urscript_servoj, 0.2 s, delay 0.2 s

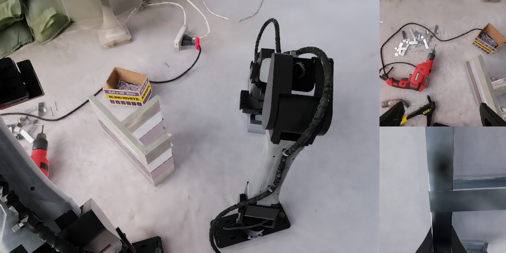R joints -23 104 63 -37 0 0, 329 -305 28, 19 -8 -98, -39 -92 0, 15. L joints 26 78 110 -89 7 11, 254 265 362, 54 13 -83, 22 -98 -1, 93. Camera -123 31 712, 55 -15 -82, -26 -96 0
servoj([-0.3981, 1.8158, 1.0971, -0.6447, -0.0022, -0.0047]) # right
rq_move(215) # right
servoj([0.4580, 1.3622, 1.9262, -1.5569, 0.1272, 0.1982]) # left
rq_move(0) # left

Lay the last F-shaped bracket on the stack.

servoj([-0.3931, 1.7556, 1.1389, -0.7973, 0.0016, 0.0074]) # right
rq_move(255) # right
